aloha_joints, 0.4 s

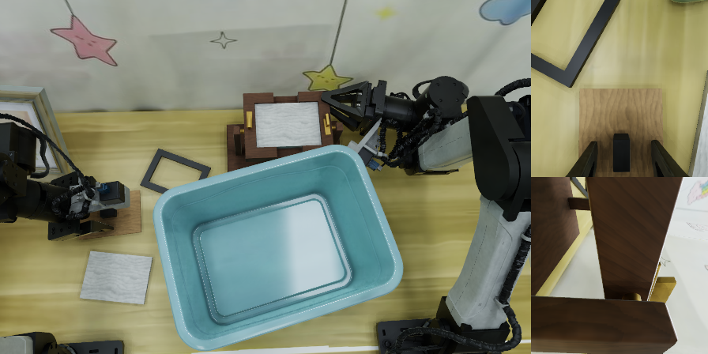R joints -1 129 50 82 -76 -91, 409 -154 101, 25 97 1, -7 0 100, 20. L joints 6 94 45 -42 29 92, 246 250 18, 3 -49 -87, -100 -7 0, 49. Camera 59 -5 726, 32 -5 -95, -6 -100 3
[0.096, 1.639, 0.782, -0.732, 0.514, 1.601, 0.52, -0.019, 2.259, 0.876, 1.438, -1.335, -1.585, 0.21]

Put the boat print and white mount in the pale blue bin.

[0.072, 1.543, 0.926, -0.944, 0.499, 1.553, 0.99, -0.019, 2.259, 0.876, 1.438, -1.335, -1.585, 0.10]
